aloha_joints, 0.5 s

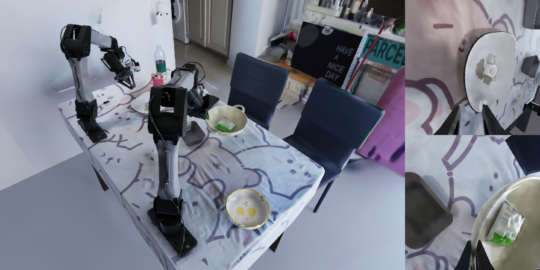R joints 42 107 95 -59 24 -6, 358 -95 155, 47 -10 -87, 60 -69 40, 6. L joints 37 103 72 -70 39 28, 283 420 96, 25 -58 -77, 15 -77 62, 29. Camera -189 -709 791, 48 57 -67, 76 -65 0
[0.654, 1.796, 1.254, -1.218, 0.676, 0.483, 0.32, 0.734, 1.869, 1.650, -1.022, 0.414, -0.110, 0.06]

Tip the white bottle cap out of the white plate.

[0.705, 1.997, 1.269, -1.275, 0.795, 0.596, 0.32, 0.919, 2.165, 2.225, -1.333, 0.309, 0.463, 0.00]
